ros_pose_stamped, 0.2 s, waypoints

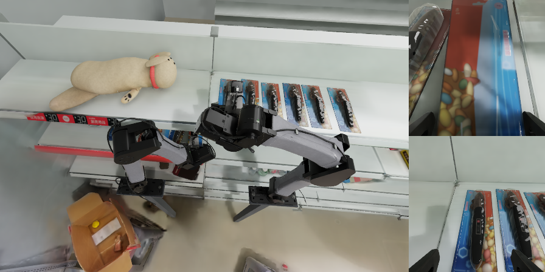R 195 -59 387, 93 0 -36, 0 -100 0, 76. L 231 76 20, 79 4 -61, 3 -100 -3, 90. Camera -195 4 842, 51 3 -86, 7 -100 1
right_pose: {position: {x: 0.1947, y: -0.0586, z: 0.3869}, orientation: {x: -0.825, y: 0.002, z: -0.566, w: 0.001}}
right_gripper: {position: 0.0763}
left_pose: {position: {x: 0.2313, y: 0.0764, z: 0.0198}, orientation: {x: -0.897, y: -0.007, z: -0.442, w: 0.019}}
left_gripper: {position: 0.0898}

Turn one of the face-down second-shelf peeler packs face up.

right_pose: {position: {x: 0.1947, y: -0.0586, z: 0.3868}, orientation: {x: -0.825, y: 0.002, z: -0.566, w: 0.001}}
right_gripper: {position: 0.0768}
left_pose: {position: {x: 0.2300, y: 0.0765, z: 0.0196}, orientation: {x: -0.897, y: -0.003, z: -0.442, w: 0.017}}
left_gripper: {position: 0.0862}
